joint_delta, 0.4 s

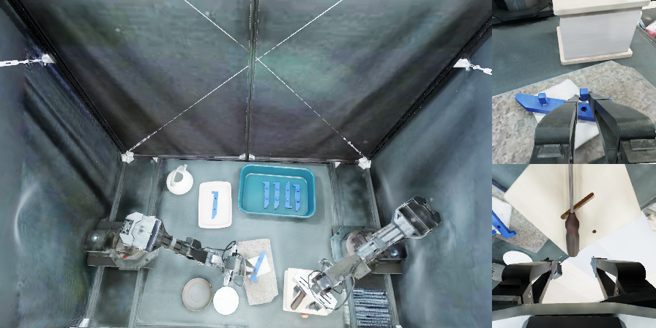R joints 33 -18 33 6 54 163, -204 -196 174, -27 24 -93, -67 -75 0, 46. L joints -10 22 40 0 -43 1, -97 -33 65, -18 -92 -35, -98 19 0, 8. Camera -219 19 1258, 45 -1 -89, 2 -100 2

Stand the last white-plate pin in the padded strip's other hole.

L501514505502482500494
